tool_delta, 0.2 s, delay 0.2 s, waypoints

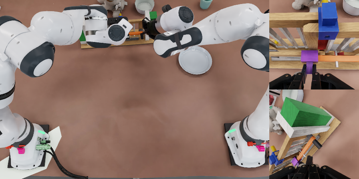R 43 1058 806, -41 82 40, 58 57 -58, 0. L -108 1142 826, -7 84 53, 99 2 11, 14. Camera 1232, -1 91 41, 100 1 0

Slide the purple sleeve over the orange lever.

R501500501500502500500 L500501499500500500489
